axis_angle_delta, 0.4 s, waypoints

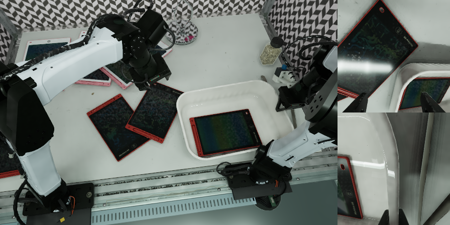R 191 -427 61, -1 17 -98, 7 -98 -18, 8. L 290 -22 145, 12 -28 -95, 26 -92 30, 58. Camera -109 -5 704, 46 -6 -89, -13 -99 0

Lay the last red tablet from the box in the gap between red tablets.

right position: -0.9 1.6 -0.9; rotation: 0.57 0.41 -0.71 7.6; gripper: 0.0
left position: -11.2 -12.7 -1.8; rotation: 0.40 -0.02 -0.91 10.6; gripper: 5.9
